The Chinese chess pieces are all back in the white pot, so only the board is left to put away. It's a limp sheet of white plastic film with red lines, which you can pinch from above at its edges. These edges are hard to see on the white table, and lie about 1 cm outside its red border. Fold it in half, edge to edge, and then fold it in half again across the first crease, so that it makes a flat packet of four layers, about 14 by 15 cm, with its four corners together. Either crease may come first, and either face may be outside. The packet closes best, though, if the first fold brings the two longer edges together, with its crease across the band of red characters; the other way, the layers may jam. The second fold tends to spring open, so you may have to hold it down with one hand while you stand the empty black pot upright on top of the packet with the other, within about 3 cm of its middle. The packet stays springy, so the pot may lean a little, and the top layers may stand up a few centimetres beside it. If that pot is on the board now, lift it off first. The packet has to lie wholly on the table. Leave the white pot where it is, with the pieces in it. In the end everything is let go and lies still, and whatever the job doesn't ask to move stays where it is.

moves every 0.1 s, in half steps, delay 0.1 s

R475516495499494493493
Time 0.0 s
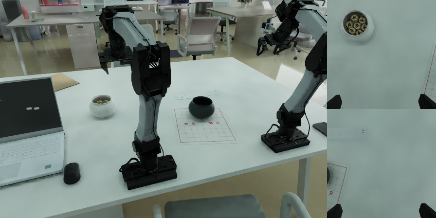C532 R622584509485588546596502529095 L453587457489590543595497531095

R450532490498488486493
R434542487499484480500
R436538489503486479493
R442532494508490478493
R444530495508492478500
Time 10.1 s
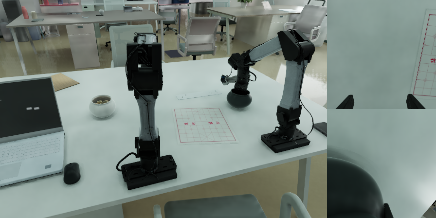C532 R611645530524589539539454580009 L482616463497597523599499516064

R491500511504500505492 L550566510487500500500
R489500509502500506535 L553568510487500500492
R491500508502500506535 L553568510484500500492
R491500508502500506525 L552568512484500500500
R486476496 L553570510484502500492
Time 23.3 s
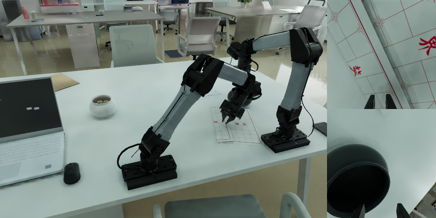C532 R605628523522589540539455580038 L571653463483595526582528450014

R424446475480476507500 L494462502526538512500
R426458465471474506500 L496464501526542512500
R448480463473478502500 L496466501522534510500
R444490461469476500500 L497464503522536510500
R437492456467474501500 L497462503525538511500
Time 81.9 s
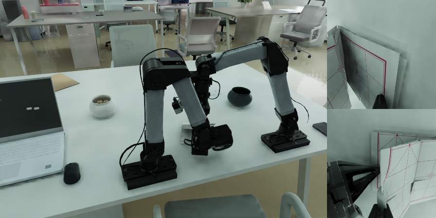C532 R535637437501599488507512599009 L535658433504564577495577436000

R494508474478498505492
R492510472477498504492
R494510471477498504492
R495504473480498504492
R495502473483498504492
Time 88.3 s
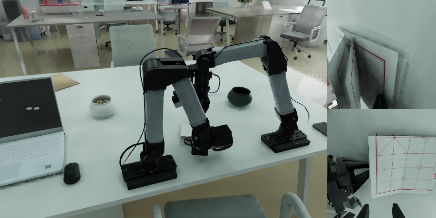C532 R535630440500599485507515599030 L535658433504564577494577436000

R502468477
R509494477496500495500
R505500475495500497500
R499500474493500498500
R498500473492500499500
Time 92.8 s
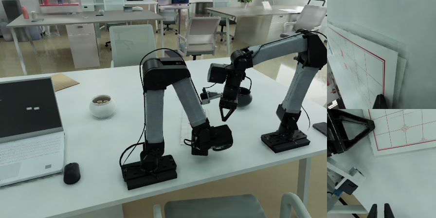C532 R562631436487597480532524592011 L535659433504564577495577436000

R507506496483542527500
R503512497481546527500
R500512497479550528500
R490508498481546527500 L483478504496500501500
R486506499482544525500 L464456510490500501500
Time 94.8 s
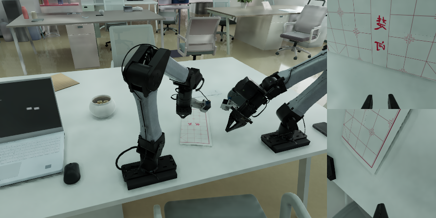C532 R565644435440578485572561533000 L521643462502593536494537407022

R472506508494526521500 L516476584
R464502510492528522500 L519480578500506503500
R457496510492530525500 L523486577495506504500
R457506510492534525500 L531492596494504505500
R467500510494528521500 L520490580
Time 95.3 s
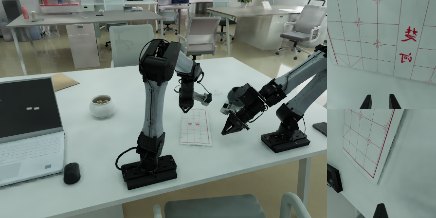C532 R561649435434575491572566519000 L525645476502597525493525404023

R461494512494530524500 L518492571498502504508
R456492513492532528500 L521492574495504504508
R457502510491534526500 L527496595493502504500
R468498511492528522500 L518496574497502505500
R466490513494524524500 L512496561495502507500
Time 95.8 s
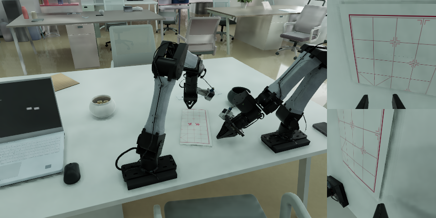C532 R556655435430571500571570503000 L533648493503598517493517402031

R468486511497520524500 L508494550494504508500
R474496509498516520500 L513492562495504507500
R481498508499514517500 L508496556497502505500
R484494509499512517500 L499496540495502507500
R485490507500510516500 L497494531498502507500
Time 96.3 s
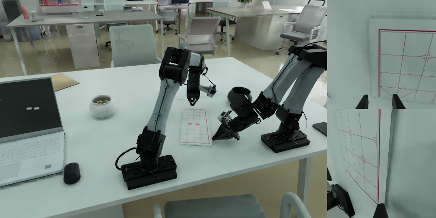C532 R552656436426567504567574497000 L536650501503599511492511401031

R490490506500508513500 L496490527500502506500
R492494506499506511500 L493490519502502506500
R494498505501504510500 L492488515505502506500
R494502505501504510500 L490488516507502505500
R497506505502504509500 L493488519509504505500
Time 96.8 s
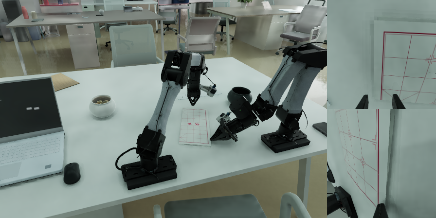C532 R550658436425566505565575495000 L537651502502600506492506400031

R498506507502504509500 L493488519509504505500
R501504507501504507500 L493488519509502505500
R507502505501502504500 L493490519508500504500
R509502505 L493494514507500505500
R512504505 L495498509
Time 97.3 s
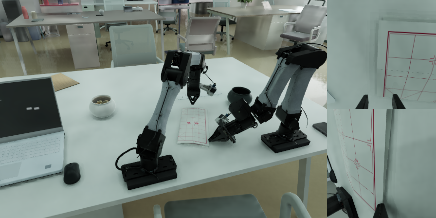C532 R549659436423563505563577494000 L537649504501600508491509401031

R512504505 L498502504
R512504505
R509502505
R500496503
R498496501
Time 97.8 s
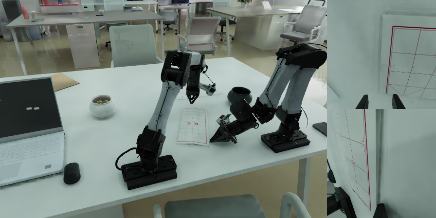C532 R550660437423564506563577494000 L536649504500600510491510401031

R498496501
R497496503
R497496503
R498496501
R497496500
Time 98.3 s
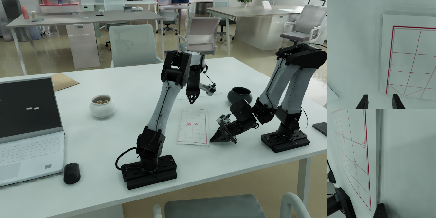C532 R550660437423564506563577494000 L536649505500600510491510401031

R497496500
R497496500
R497496500
R499496498
hold
R499496498
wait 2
R498482501500506503500
R498472501501512502500
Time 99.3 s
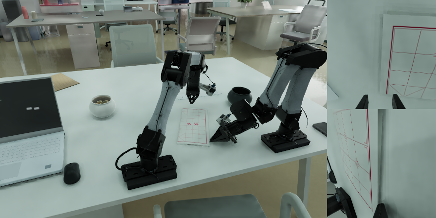C532 R550659437423563507563578494000 L536649505500600510491510401031

R493480504500510500500
R487496506499508496500
R485514510499506493500
R488522507501502492500
R492530506501502492500
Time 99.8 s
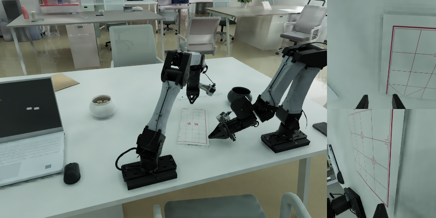C532 R548655437421560509560580492000 L536649505500600510491510401031

R492532506
R490524503
R488516502
R494514502
R497516503
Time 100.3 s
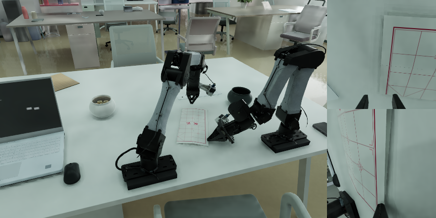C532 R547658437422561510561579492000 L536649505500600510491510401031

R500520503
R501524504
R503526503
R505526503499500493500
R508528504501500492500
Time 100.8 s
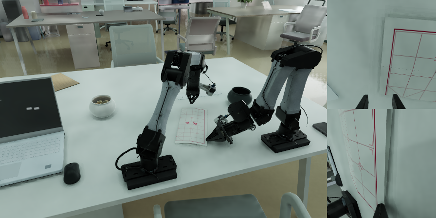C532 R545658437420559510558581491000 L536649505500600510491510401031

R511528504501500489500
R511530504501500489500
R511532504501500489500
R513534502501500489500
R514534504501500489500
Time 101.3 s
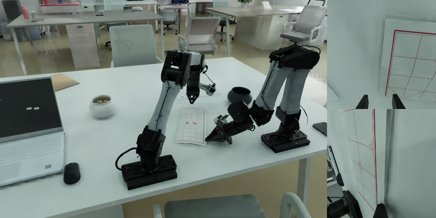C532 R545658437419558510557581491000 L536649505500600510491510401031

R517536504501500486500
R517536504501500486500
R518538503501500486500
R518538503500500484500
R519540505501500483500
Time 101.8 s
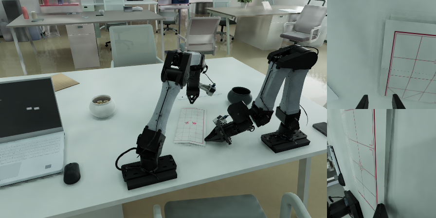C532 R544658437418557510556582491000 L536649505500600510491510401031

R521540503501500483500
R521542503501500483500
R521542503501500483500
R521542503501500483500
R522544505501500483500
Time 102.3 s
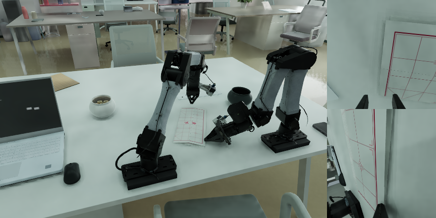C532 R544659437418556510556583491000 L536649505500600510491510401031

R524544503500500482500
R524544503500498482500
R525542502500498482500
R525542502502498480500
R528542502500498479500
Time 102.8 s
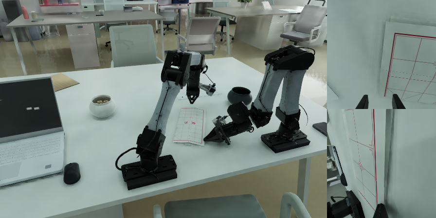C532 R543659437417555510554584491000 L536649505500600510491510401031

R528542502500498479500
R528540502500498479500
R531538503502498480500
R535538502502498480500
R540538501502498480500
R545538501502498480500
R544538500502498480500
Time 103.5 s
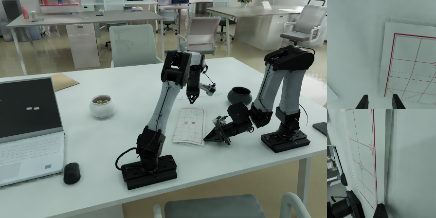C532 R543659437417555510554584491000 L536649505500600510491510401031

R541538499502498480500
R533534499500498482500
R531534500500500482500
R530534501500500482500
R530534501500500482500
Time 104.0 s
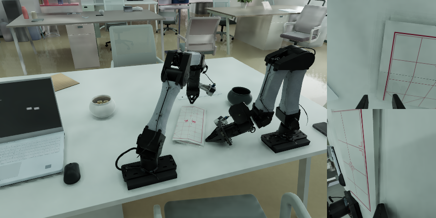C532 R545660438418556510555583491000 L536649505500600510491510401031

R528532502501500483500
R527532501501500483500
R527530501500500484500
R525530502500500484500
R525532502501500483500
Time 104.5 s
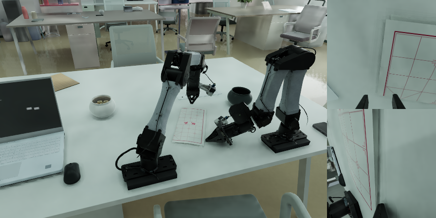C532 R546660438418556510555583490000 L536649505500600510491510401031

R524530501503498485500
R524530501503498485500
R523530502503498485500
R523528502501500486500
R521508500503502482500 L498500510500512500500
R521490500502502477500 L494500518500524500500
R520492502502504480500 L494500515500524500500
R500484503501506483500 L491502505497516500500
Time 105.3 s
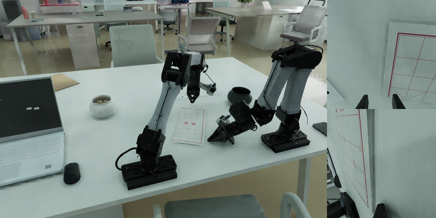C532 R549660438422562511561578490000 L537649507501599511485511402031

R477474501501506489500 L487504498496508501500
R473472502502506493500 L490502498
R469476503502506499500 L490502498
R461478504501506504500 L490502498
R456478503501504507500 L490502498
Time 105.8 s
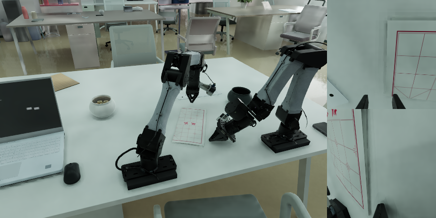C532 R549660438431571513570570489000 L536649507502599511480511403031

R451480504501504507500 L493502498
R453482503501504507500
R459482501499502508500
R467488501501502510500
R473494502501502510500
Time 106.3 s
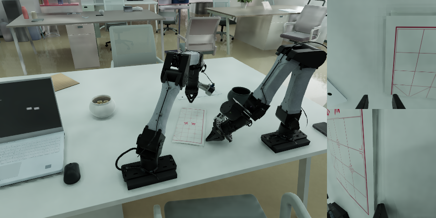C532 R546660438433573515572569488000 L535649507502599510480510403031

R474494501501502510500
R477494501499502508500
R480492501499500508500
R482494500500500506500
R482494500500500506500
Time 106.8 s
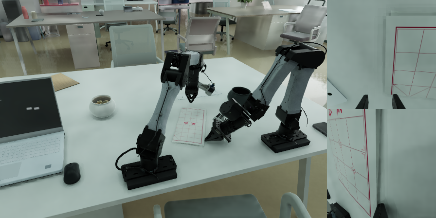C532 R545660438432572515571570488000 L535649507502599510480510403031

R482494500500500506500
R482494500500500506500
R482494500500500506500
R482494500500500506500
R482474500499500511500
R483452501500500516500
R474444501501500523500
R463436500500500531500
R445438500498500535500
R433438499498500538500
R431440498498500538500
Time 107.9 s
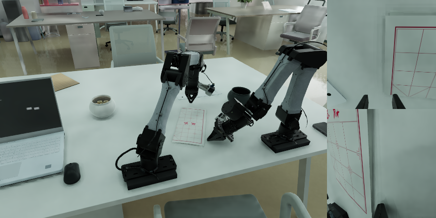C532 R547659439433572515571569488000 L535649507501600510480510403031

R433444499500500537500
R439442499500500534500
R442440499500500534500
R446440501500502531500
R446442501500502531500
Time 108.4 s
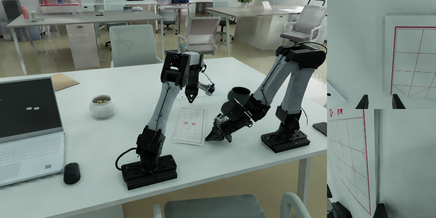C532 R545659438430570515569571488000 L535649507501600510480510403031

R448442500499502530500
R450444500500500528500
R456450500501500526500
R462458501500500521500
R473468499499502517500
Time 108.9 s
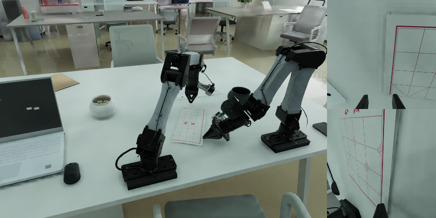C532 R542655438426565515564576488000 L535649507501600510480510403031

R483480499499500511500
R492490499
R499496498
hold
R504504499
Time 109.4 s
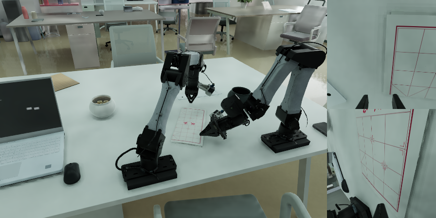C532 R538652439421560515559580488000 L535649507501600510480510403031

R504504499
R504504499
R504504499
R504504499
R503504500
R503504500
R504504499
R503504497
R503504497
R503502497
R505516496499502496500
R506524495499504493500
R508532494498504491500
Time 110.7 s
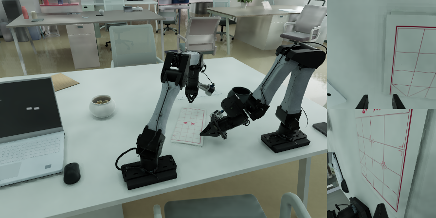C532 R539652439422560515559580488000 L535649507501600510480510403031

R506526498499506493500
R505522496499506496500
R503518497
R502516499
R503516500
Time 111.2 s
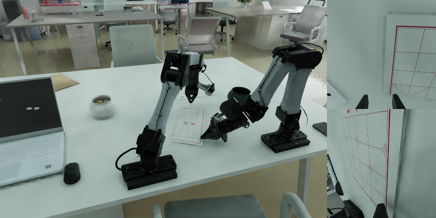C532 R540657438424564516562577486000 L535649507501600510480510403031

R502514499
R502516499
R502518499
R502512499
R504512499
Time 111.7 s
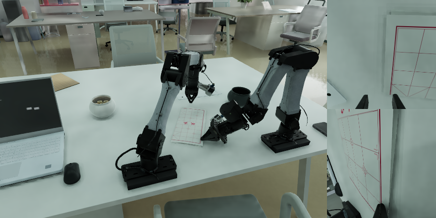C532 R540658438424563516561578486000 L535649507501600510480510403031

R506512498
R506512498
R506514498
R506514498
R506512498
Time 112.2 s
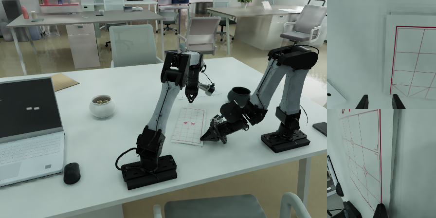C532 R540658438423562517560579486000 L535649507501600510480510403031

R507512499
R507512499
R507512499
R507512499
R507510499
R507510499 L503520500490502503500
R507510499 L504534499483504504500
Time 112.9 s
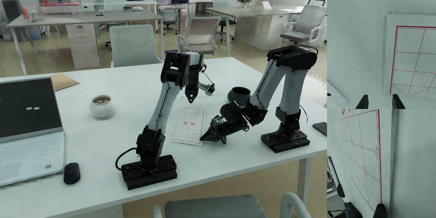C532 R539659438423561518559579485000 L535649507501600509480509403031

R507510499 L504542499478506505500
R507510499 L500542487480506504500
R507510499 L496528483484504503500
R507510499 L494514484491502502500
R507510499 L498510491
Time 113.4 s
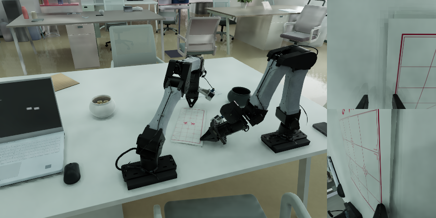C532 R539659438423561518559579485000 L536657508499600501478501402031

R506508500 L498514494
R504506499 L499514498
R504506499 L501512502
R504506499 L500514500
R504506502 L500512500500502497470
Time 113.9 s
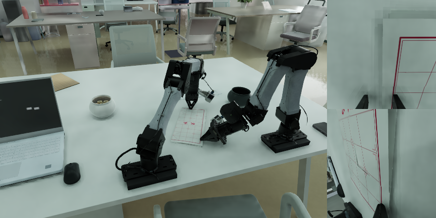C532 R539659438423561518559579485000 L536660507498600499478499402031

R503506500 L500510500499502498470
R503506500 L503510510503502497488
R504506502 L502512512504500499493
R504506502 L502512512504500499493
R504506502 L502512512504500499493
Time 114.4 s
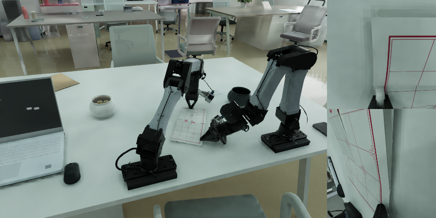C532 R539659438423561518559579485000 L536660505499600497478497403009

R504506502 L502510512
R504506502 L502510512
R504506502 L502510512
R504506502 L502510512
R504506502 L502510512
R504506502 L502510512
R504506502 L502510512
R504506502 L502510512
R504506502 L502510512
R504506502 L502510512
R504506502 L502510512
R504506502 L502510512
R504506502 L502510512
R504506502 L502510512
R504506502 L502510512
R504506502 L502510512
R504506502 L502510512
R504506502 L502510512
R504506502 L502510512
R504506502 L502510512
R504486502 L502506512
R504466502 L502500512
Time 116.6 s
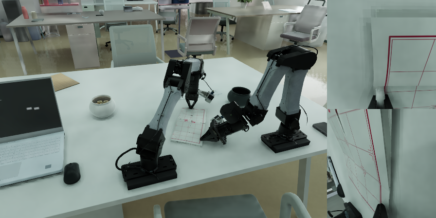C532 R539659438423561518560579485000 L536660505499600497477497403009

R511468509500494497500 L495496519509494498493
R514472520500490500500 L488490529514488498493
R509474526501486507500 L483486535519482497493
R503468531500484513500 L476480543523476496493
R492464522503488516500 L476480543521478498493
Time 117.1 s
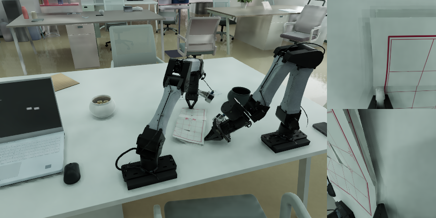C532 R545660440428568512567573487000 L536660505499600499480499402009

R491464521503488516500 L473478546523478499493
R488464520504488517500 L472474544523478499493
R492464525503490516500 L472472542523478499493
R488464520506492516500 L474472538518480500493
R488464520506494516500 L477474532517484501493
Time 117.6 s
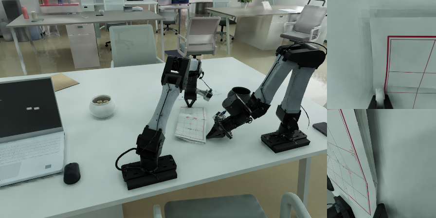C532 R547660443427569506568573491000 L534659508501600506488506401009

R488464520506494516500 L481474527514488501493
R492466525506494516500 L484474524513490502493
R492466525506492516500 L484472524511490501493
R488466520506494516500 L484472524511490501493
R486466517506498516500 L487474522511492501493
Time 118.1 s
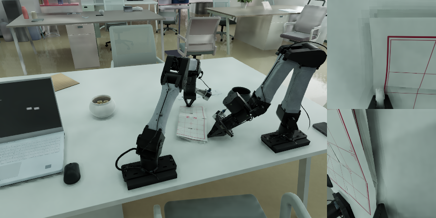C532 R549660445427568501568573494000 L533659510501600508492508401009

R483466514506500516500 L490476516508496501493
R483466514506502516500 L496478511506498500493
R482466513506502516500 L502482506
R482466513506502516500 L504486505
R482466513506502516500 L504492499
